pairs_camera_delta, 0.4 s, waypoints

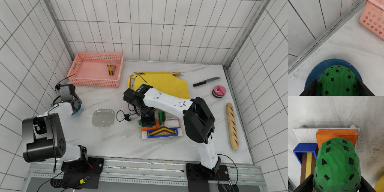R 33 129 840, 20 53 82, -9 -83 55, 63. L -426 36 914, -45 -3 89, 76 -55 36, 63. Camera 856, 1 -56 -83

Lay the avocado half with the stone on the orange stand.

R: position x=+10 y=-2 z=-3 rotation rx=-0.2 ry=+2.4 rz=-1.7 grip=-41 | L: position x=-5 y=+12 z=+22 rotation rx=+0.1 ry=-1.8 rz=+0.0 grip=-41
